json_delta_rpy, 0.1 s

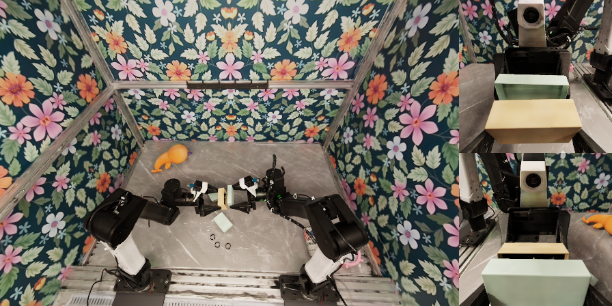R 273 -25 167, -6 99 -12, 100 6 -2, 82. L 267 33 157, 6 -100 -5, -100 -6 1, 76. Camera -103 -46 853, 67 5 -74, 4 -100 -3

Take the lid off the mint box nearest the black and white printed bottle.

{"right": {"position": {"x": 3.3, "y": -2.6, "z": -4.0}, "rotation": {"roll": -3.9, "pitch": 0.7, "yaw": -1.0}, "grip": 0.85}, "left": {"grip": 0.80}}
